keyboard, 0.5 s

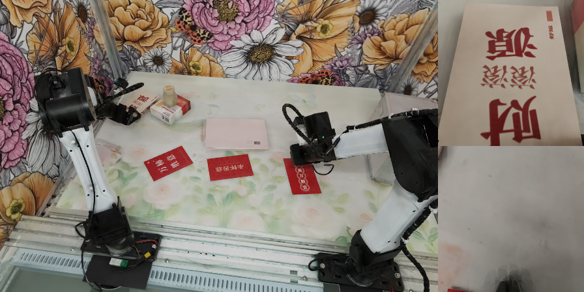R 265 708 575, -12 82 56, 98 0 21, 5. L -341 695 775, 38 66 64, 86 -1 -50, 89. Camera 723, 0 76 66, 100 0 0

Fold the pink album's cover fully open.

R> r27 w7 x1 L> f8 z6
